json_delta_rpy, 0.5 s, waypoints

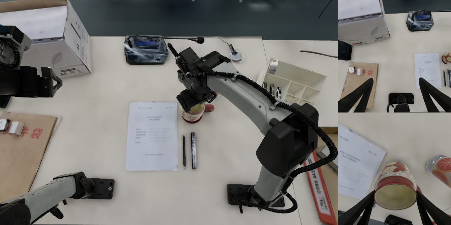R 322 -79 104, 2 2 -100, 53 -85 0, 81. L 273 352 322, 48 1 -88, 0 -100 -1, 94. Camera 54 2 728, 34 2 -94, 4 -100 0

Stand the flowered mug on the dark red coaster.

{"right": {"position": {"x": -4.7, "y": -2.2, "z": -8.5}, "rotation": {"roll": -0.8, "pitch": 1.3, "yaw": 0.0}, "grip": 0.43}, "left": {"position": {"x": 0.0, "y": -0.1, "z": 0.2}}}
